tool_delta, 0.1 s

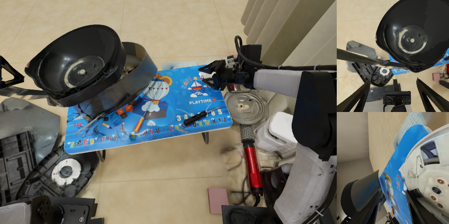R 141 534 453, -71 52 47, 41 86 -31, 51. L -372 283 233, 3 88 47, 100 -1 -3, 92. Camera 587, 0 88 47, 100 0 0

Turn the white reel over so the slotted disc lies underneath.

R504505497499503502501 L500500500500500500500
